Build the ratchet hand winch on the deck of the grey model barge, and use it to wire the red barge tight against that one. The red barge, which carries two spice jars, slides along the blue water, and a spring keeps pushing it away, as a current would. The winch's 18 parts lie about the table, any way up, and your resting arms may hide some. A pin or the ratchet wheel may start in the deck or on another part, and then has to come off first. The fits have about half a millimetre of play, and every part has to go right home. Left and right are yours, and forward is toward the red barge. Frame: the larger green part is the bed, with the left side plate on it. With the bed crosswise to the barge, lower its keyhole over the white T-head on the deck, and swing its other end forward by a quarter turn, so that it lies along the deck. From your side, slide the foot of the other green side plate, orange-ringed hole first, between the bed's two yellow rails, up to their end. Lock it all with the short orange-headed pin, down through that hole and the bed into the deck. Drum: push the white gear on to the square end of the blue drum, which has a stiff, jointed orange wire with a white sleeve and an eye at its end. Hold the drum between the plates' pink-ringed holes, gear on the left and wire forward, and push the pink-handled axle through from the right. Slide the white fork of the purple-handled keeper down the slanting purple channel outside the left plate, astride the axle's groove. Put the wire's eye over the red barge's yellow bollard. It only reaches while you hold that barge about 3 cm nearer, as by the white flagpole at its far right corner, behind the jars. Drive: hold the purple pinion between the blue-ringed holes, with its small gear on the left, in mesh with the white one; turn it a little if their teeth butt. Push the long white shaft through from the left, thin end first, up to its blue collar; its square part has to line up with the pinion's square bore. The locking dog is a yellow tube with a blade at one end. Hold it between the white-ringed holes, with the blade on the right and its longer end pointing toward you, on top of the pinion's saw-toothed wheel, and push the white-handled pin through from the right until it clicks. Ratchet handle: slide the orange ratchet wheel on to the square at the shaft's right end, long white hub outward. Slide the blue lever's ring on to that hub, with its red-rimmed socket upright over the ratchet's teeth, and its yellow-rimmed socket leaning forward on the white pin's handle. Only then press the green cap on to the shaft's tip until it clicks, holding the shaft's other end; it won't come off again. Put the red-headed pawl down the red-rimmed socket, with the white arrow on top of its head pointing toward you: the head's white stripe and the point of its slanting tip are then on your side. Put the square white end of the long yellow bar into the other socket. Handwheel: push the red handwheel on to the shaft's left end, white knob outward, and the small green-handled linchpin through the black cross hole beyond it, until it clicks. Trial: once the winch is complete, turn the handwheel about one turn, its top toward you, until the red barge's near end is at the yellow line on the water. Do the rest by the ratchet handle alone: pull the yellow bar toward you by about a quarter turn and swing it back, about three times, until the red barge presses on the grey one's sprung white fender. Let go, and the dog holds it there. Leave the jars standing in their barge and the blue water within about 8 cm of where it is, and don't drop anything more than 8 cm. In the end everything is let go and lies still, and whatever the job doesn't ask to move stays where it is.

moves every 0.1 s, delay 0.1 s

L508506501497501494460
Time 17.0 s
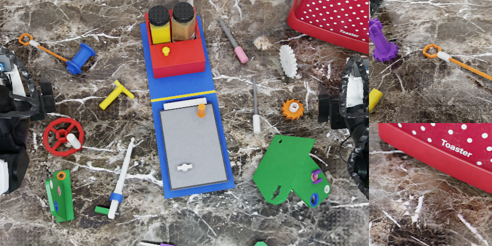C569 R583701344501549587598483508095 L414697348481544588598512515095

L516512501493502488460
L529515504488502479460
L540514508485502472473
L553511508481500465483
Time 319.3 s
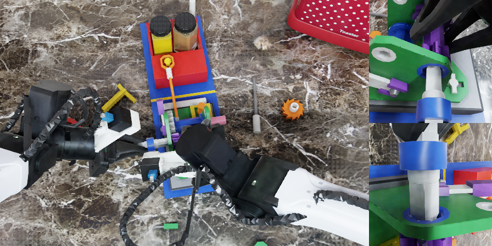C569 R502689313463570561489431572040 L482691309587548510516491402012

R504501498499501498500 L500498501501500500490
R507500495499501497500 L501499502502500500490
R508498492499500496500 L501499502503499500490
R511493487499500496500 L502499502504499500490
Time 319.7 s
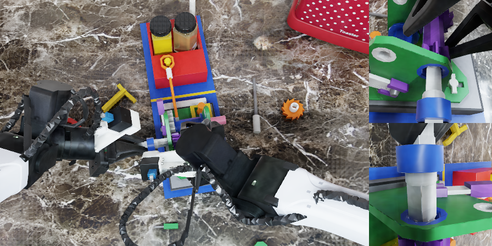C569 R502689313463570561489432572048 L482691309587548510516491402012

R513487484 L502500502505499500490
R513482484 L502500502504499500490
R513483486501501499500 L502501501503499500490
R510490491 L503501501503499500490
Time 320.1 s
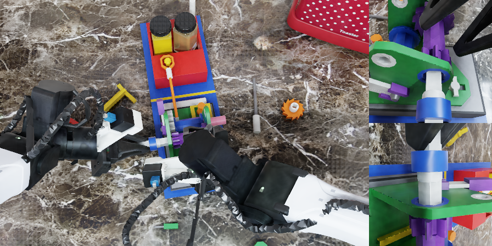C569 R503686309462570560488432572048 L483691310587548511516493402012

R508494495 L503501501
R507498498500501497500 L503501502
R507498498 L504501502
R506497499 L505501502
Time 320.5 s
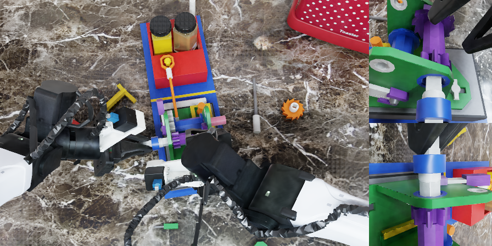C569 R504684308462570560488432573048 L484691310587548511517493402012

R505497499 L506501501
R505497499 L506501501
R505496499 L505501502503500500490
R503496499 L505501502503500500490
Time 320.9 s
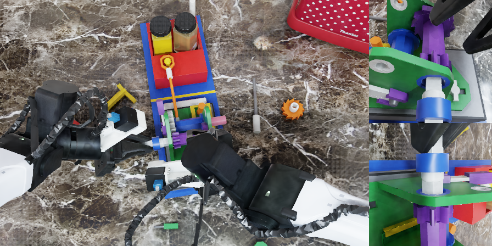C569 R505685307463571560488433573048 L485691310587548511517493402012

R502497500
R500499500
hold
hold
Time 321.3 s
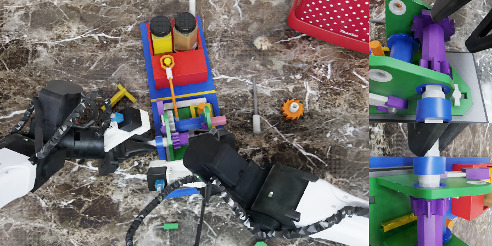C569 R505684307464571560488432572048 L486691310587548512516494402012

hold
L503499501
L507497502502500500490
L509497502
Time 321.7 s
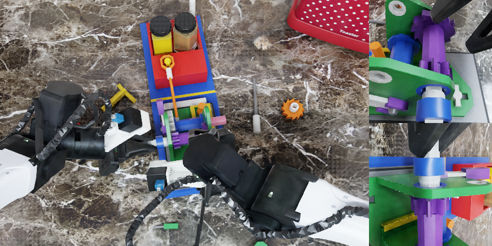C569 R505684307464571560488432572048 L486691310587548512517495401012

L509496501502501499490
L507497501
L505497501
L505497501
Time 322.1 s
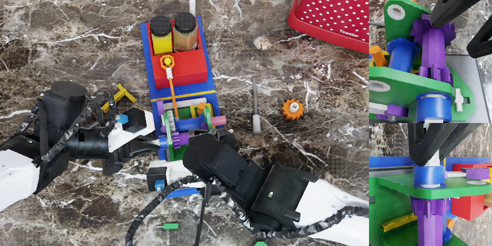C569 R505684307464571560488432572048 L487691310587548513517497401012

L505497501
L505497501
L505497501
L505497501
L505497501
L505497501
L505497501
L505497501
L505497501
L505497501
L501498501
L497499502501500499490
L499496502502501498490
L501494502503501497490
L502494501504502497490
L502494501504502497490
L502494501505503498490
L502495501506503498490
L502495500506503498490
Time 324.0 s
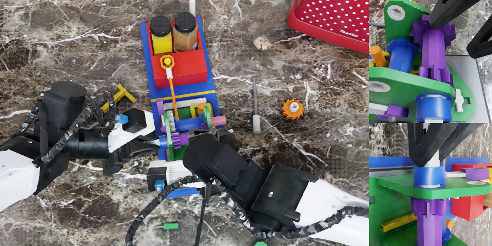C569 R505683307464571560488432572048 L487691310587548513517497401012

L502495500506503499490
L502495500505503499490
L502495499503503500490
L503495499
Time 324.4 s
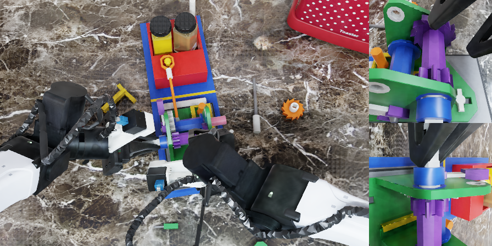C569 R505683307464571560488432572048 L487691311587548514516500401012

L503495499499502500490
L503494499
L503494499496501499490
L503494499495500499490
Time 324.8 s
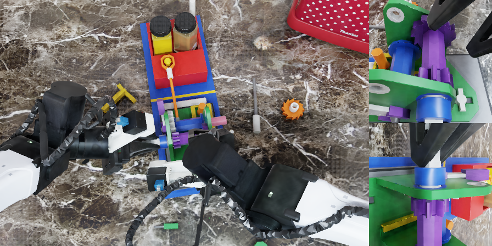C569 R505684307464571560488432572048 L487691311587548514515501401012

L503494499494500499490
L503494499493500499490
L503494499493499498490
L503494499493499498490
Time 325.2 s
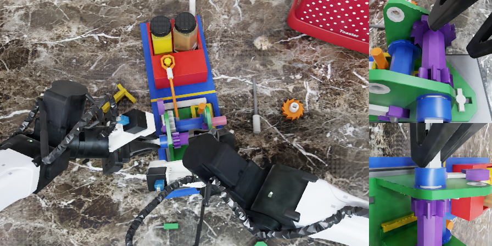C569 R505684307464571560488432572048 L488691311587548513515499401012

L503494499493499497490
L503494499494499497490
L503494499494499497490
L503494500495499496490
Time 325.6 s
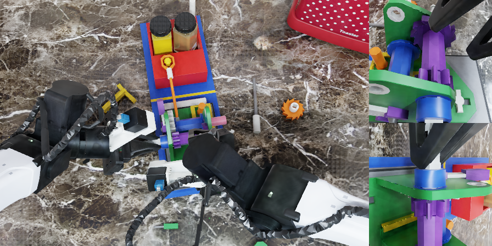C569 R505684307464571560488432572048 L488691311587548513516497401012

L503494500496499496490
L503494500498500496490
L503495500500500496490
L502495500502501496490
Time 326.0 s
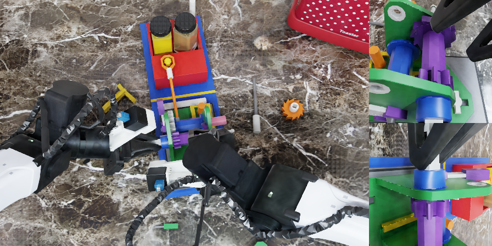C569 R505684307464571560488432572048 L488691310587548512517494402012

L502495500504501496490
L502496500505501497490
L502496500506502497490
L502496500507502498490
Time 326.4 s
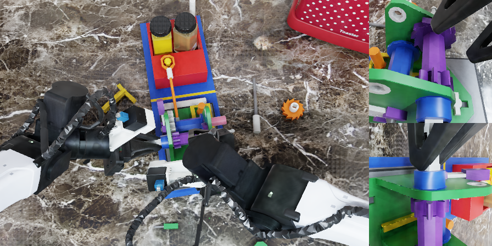C569 R505684307464571560488432572048 L488691310587547513518494402012

L502497500507502498490
L502497500508503499490
L502497500509503499490
L501497500509503500490
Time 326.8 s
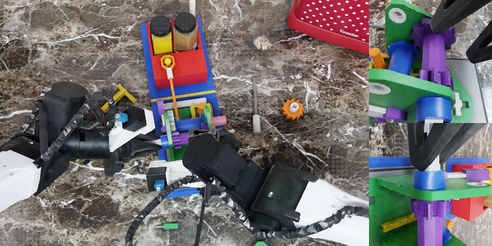C569 R505684307464571560488432572048 L488691310588546513517494402012

L501498500509503500490
L501498500509503500490
L501498500508503501490
L501498500507503501490
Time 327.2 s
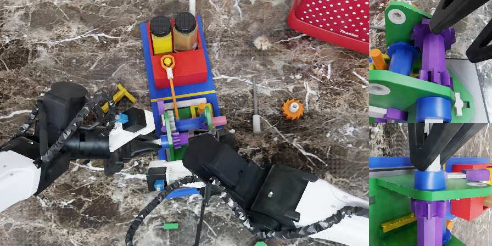C569 R505684307464571560488432572048 L488691310588546513516497401012

L501498500505503501490
L502497500502502501490
L502497500500501501490
L502497500498500500490
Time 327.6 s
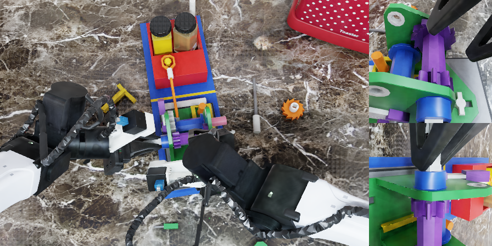C569 R505684307464571560488432572048 L488690311588546513515501401012

L502497500497499500490
L503498500496499500490
L503499500496499501490
L503499500496499501490
L503499500496499501490
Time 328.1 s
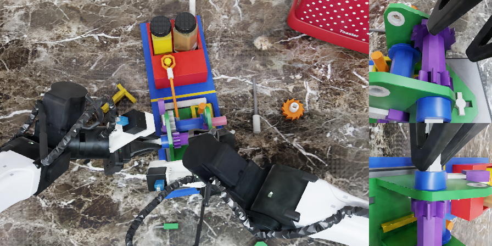C569 R505684307464571560488432572048 L488690311588546513515500401012

L503499500496499501490
L503499500497499501490
L503499500497499501490
L503499500497499501490
L503499500497499501490
L503499500497499501490
L503499500497499501490
L503499500497499501490
L503499500497499501490
L503499500497499501490
L503499500497499501490
R509497500499503500481 L501501500498499500528
R518494499497506500481 L499502500499499500528
R532484497496511503489 L497504501498499501521
R542473496496515507500 L496505507500496503500
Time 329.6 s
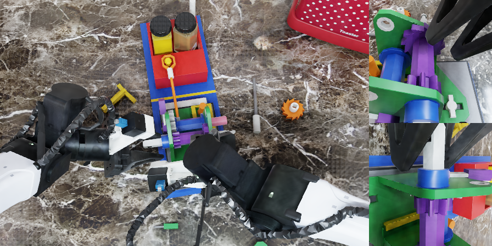C569 R507683307465572560488433573030 L489690309589544510512498401037

R554471501496524516500 L494505508500495503500
R561477504496531522500 L492505508500495503500
R560505511495538527500 L489504507500495504500
R556531516493541530500 L487503506499495504500
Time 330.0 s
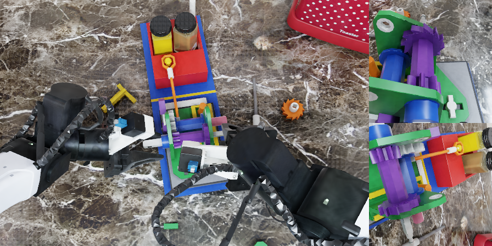C569 R520671308464565567518434573029 L489689309590543510511499401038

R550551520493544532500 L483503504498495505500
R546552523496545536500 L477509504494493508500
R539541522500546538500 L471515505491491510500
R535530523503548540500 L468519504489489512500
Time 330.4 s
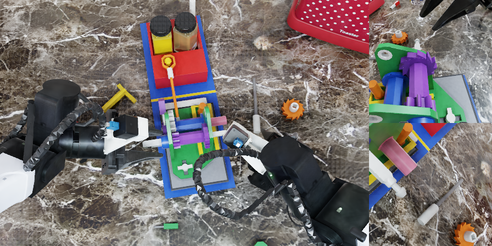C569 R537690311478565573562451562029 L489683308593536507505508400038

R517516525505546539500 L468521502487489512500
R505508526506545538500 L469521501487489512500
R496505516507540533500 L472522503486489512500
R491503507509535530500 L475523503486488512500
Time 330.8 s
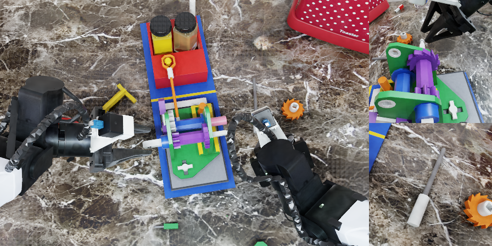C569 R541700316491561578593476529029 L484680308593534509506510401038

R493500497510528525500 L479524504486488512500
R499502492509523520500 L481526504486488512500
R504503491507517513500 L482527505486488513500
R508507490504512507500 L482527505486488513500
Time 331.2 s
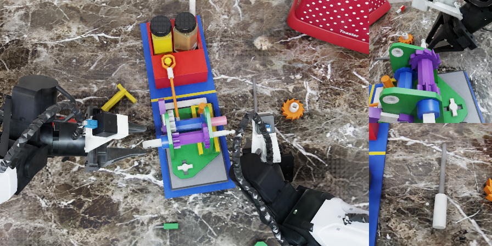C569 R535702315495556583600497508029 L483679308594534509506510401038

R513508492502509502500 L482527505486488513500
R514506495502507500500 L482527505486488512500
R514504498502506499500 L482527505486488512500
R513504498502505498500 L484526504487489512500
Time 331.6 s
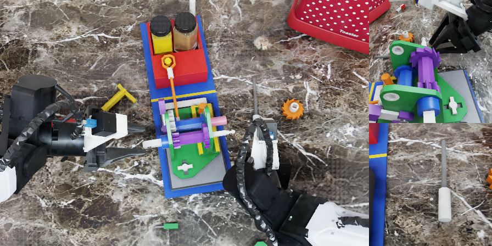C569 R534703313496554584600503503029 L482679308593535510507509401038

R513504497501504498500 L488525503488491511500
R513505497501504497500 L490522502490492510500
R511504498501503497500 L492518502492494508500
R506501499501502498500 L494515501494495507500
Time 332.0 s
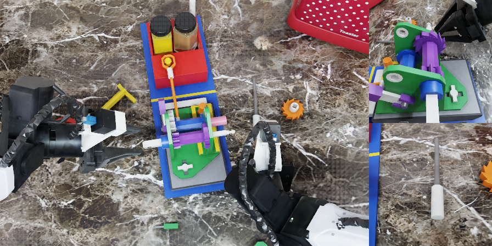C569 R536704312499554584600502501029 L479682309590541512512503401038

R503500500 L496510501496497504500
L498505501498498502500
L500502500
hold
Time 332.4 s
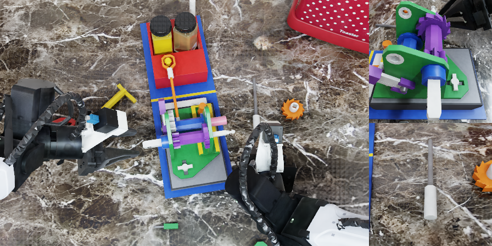C569 R537704312501553585600500499029 L478686309588546513516499401038

hold
hold
R498500505501500501500
R497501511502499502500
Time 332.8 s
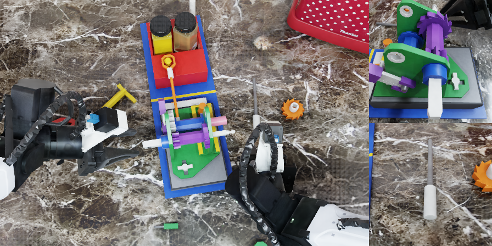C569 R537704312501553585600501499029 L478686309588546514516499401038

R497505517502499502500
R497507521502498502500
R495509522501497502500
R494509522501496502500
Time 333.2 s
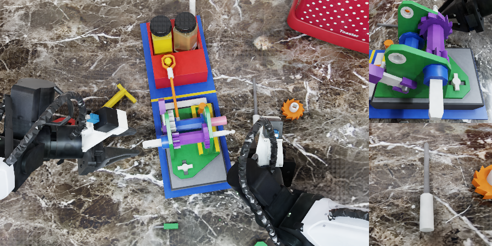C569 R538706317502552586600500497029 L478686310588546514516499401038

R494509521501496502500
R493509521501496502500
R492506519501496503500
R492504518501496503500
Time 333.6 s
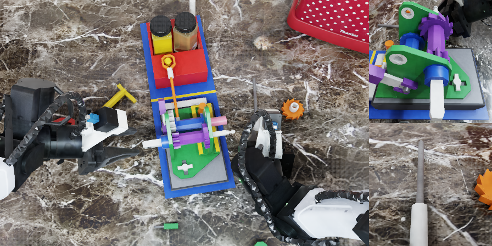C569 R540712322504553585600499497029 L478686310588546514516500401038

R491500516501497503500
R492500515501497503500
R492499511500497502500
R493499508500497502500
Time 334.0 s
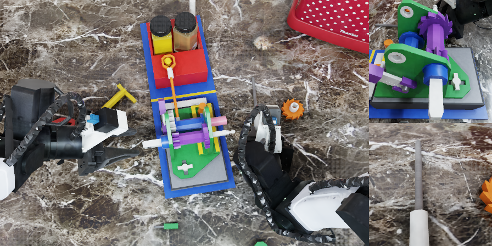C569 R540713325503552585600499497029 L478686309588546514516499401038

R492499506500497501500
R493499506
R493499506
R493499505
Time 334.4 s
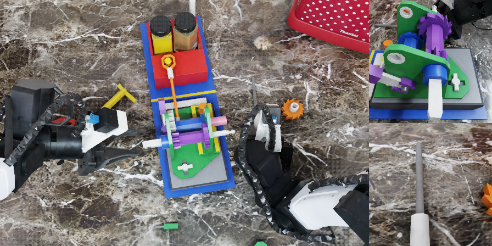C569 R540713325502552585600500497029 L478686309588546514516499401038

R495499504
R497500503
R498500502
R498499501
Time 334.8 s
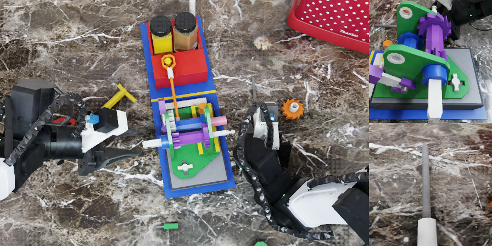C569 R538713326501552585600500499029 L478686309588546514516499401038

hold
hold
hold
R500500500500500500470
R500500500500500500471
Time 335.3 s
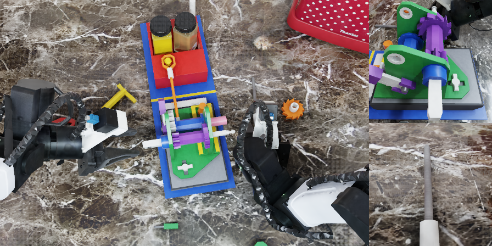C569 R538713326500552585600500500021 L478686309588546514516499401038

R500500500500500500488
R501500500500500500487
R501500500500500500487
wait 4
R501498499499501499490 L498500502500500504540
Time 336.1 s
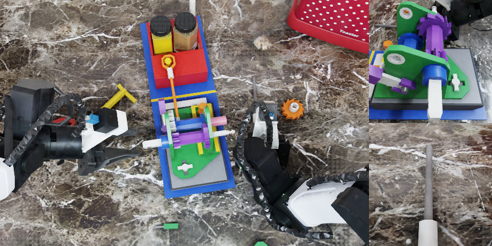C569 R538713326500552585600500500013 L478686309588546514516499401038

R502496497498500499490 L496500504500500507540
R503491497 L494497511503502514525
R503486497498501498490 L492493521508503520506
R502481499 L488499532511506529500
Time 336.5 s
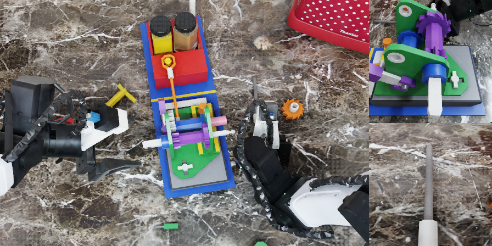C569 R538712326500553585600500500013 L477684311586550513515501401081

R501479500 L483509537512509536500
R501480500500501500490 L477520539511514543500
R502483499 L471525539510518547500
R502489499500501500490 L468527534508524548500
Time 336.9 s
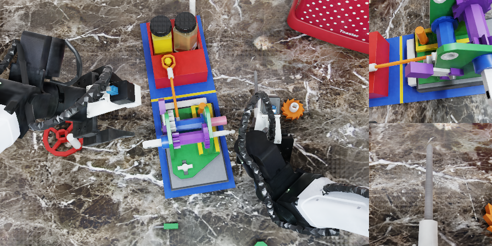C569 R538705326500553585600500500013 L475682325569571515503518402082

R501493500 L465527529506527548500
R500495501 L464527523503529545500
R500495501 L463526518500530543500
R499494502 L466526514498528538500
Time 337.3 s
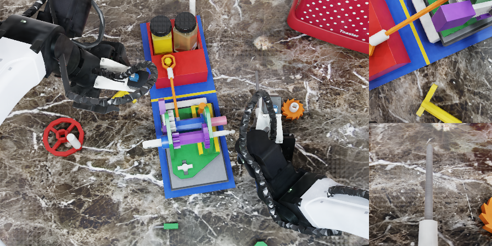C569 R538705326500554584600500500014 L469687338539591510471523407082

R499494502 L469525512496527534500
R499494502 L474526508496523528500
R500494501 L478527507495519523500
R500496501 L483525503495514518500
